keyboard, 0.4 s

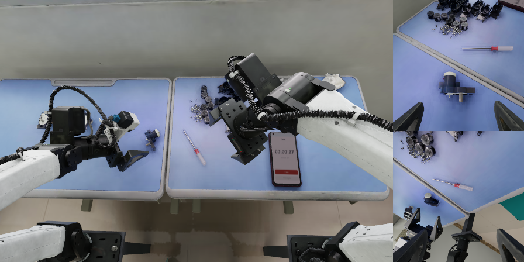R 44 560 234, -43 90 7, 55 32 -77, 85. L -188 651 271, 70 61 37, 49 -4 -87, 87. Camera 711, -4 91 41, 100 4 0

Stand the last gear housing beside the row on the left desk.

R> r1 s1 L> f1 x1
